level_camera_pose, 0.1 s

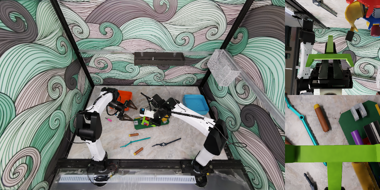R 59 721 364, -41 91 -1, 23 11 97, 11. L -53 667 401, 87 42 -26, 24 11 96, 94. Camera 887, 0 76 65, 100 -1 0
R515680341459591499523511597011 L487667350587542474524511596094

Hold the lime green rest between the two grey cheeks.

R515680341459591499523511597000 L487666350587541474524511596094
